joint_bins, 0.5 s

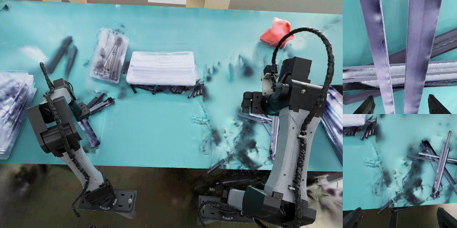R joints -12 77 99 -83 -5 -10, 281 -276 319, 49 -1 -87, -1 -100 0, 93. L joints 31 112 74 -45 0 -10, 329 429 34, 12 8 -99, 66 -75 2, 67. Camera -111 -3 869, 52 2 -85, 7 -100 3

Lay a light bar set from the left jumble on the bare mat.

128 128 128 128 128 128 167 129 129 129 127 128 129 14
